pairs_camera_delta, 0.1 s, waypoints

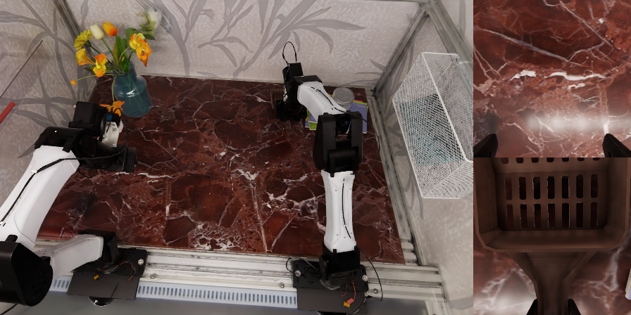R 182 -142 1054, -2 24 97, 100 0 2, 23. L -327 13 807, 1 18 98, 100 5 -2, 90. Camera 860, 2 -53 -85

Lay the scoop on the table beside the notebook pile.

R: position x=+6 y=-2 z=+18 rotation rx=+2.1 ry=+1.8 rz=+2.7 grip=-18 | L: position x=+0 y=+1 z=+1 rotation rx=-0.1 ry=+0.3 rz=+0.1 grip=+1
